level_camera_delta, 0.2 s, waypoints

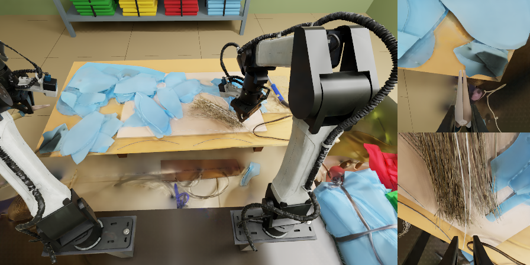R 164 530 450, 0 100 0, 71 0 70, 18. L -504 471 426, 1 100 -1, 25 -1 -97, 19. Camera 586, 2 81 59, 100 -2 0

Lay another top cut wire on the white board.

R500507501499503500501 L500500500500500500481
